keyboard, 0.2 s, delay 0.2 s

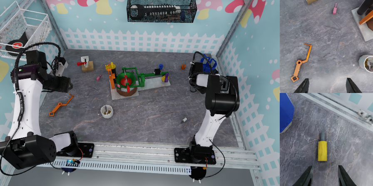R 412 804 587, 61 72 33, 49 -2 -87, 37. L -346 617 453, 10 87 48, 98 -1 -18, 53. Camera 845, 1 83 56, 100 -1 0

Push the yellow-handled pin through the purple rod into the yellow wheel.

R> d4 f4 w2 x1
